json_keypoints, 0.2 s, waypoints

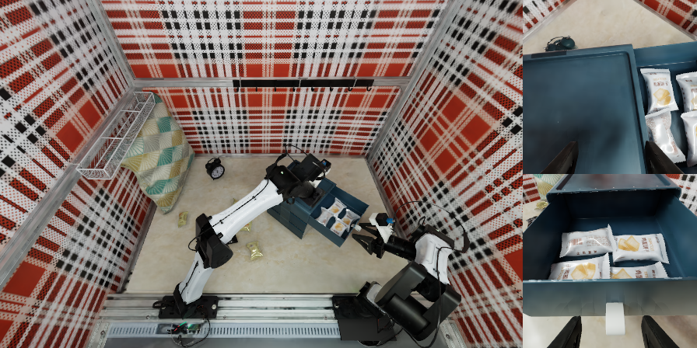R 208 -301 180, 60 70 -40, 75 -66 -4, 51. L 321 -132 263, 42 -48 -77, -76 -65 -1, 57. Camera -120 49 895, 64 0 -77, 0 -100 0
{"right": {"points": [136.3, -384.1, 228.4, 181.4, -277.2, 181.8, 234.1, -324.0, 178.7]}, "left": {"points": [270.8, -74.9, 355.7, 292.4, -157.1, 262.8, 350.4, -107.2, 263.6]}}

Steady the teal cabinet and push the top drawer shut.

{"right": {"points": [136.5, -384.1, 231.6, 182.7, -276.6, 186.7, 236.8, -324.6, 185.7]}, "left": {"points": [288.2, -57.0, 350.2, 306.2, -141.2, 258.1, 366.6, -93.2, 258.4]}}
